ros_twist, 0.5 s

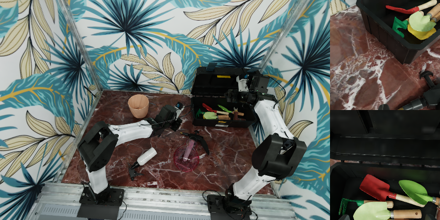R 503 -346 257, 77 17 -62, 15 -98 -9, 71. L 388 -50 148, 64 -53 -55, -63 -78 1, 0. Camera -101 20 817, 64 1 -77, 6 -100 3

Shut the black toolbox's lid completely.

right_twist: {linear: {x: 0.029, y: -0.089, z: 0.065}, angular: {x: -0.04, y: -0.26, z: -0.08}}
right_gripper: {position: 0.072}
left_twist: {linear: {x: 0.027, y: -0.071, z: -0.007}, angular: {x: -0.05, y: -0.07, z: -0.03}}
left_gripper: {position: 0.000}
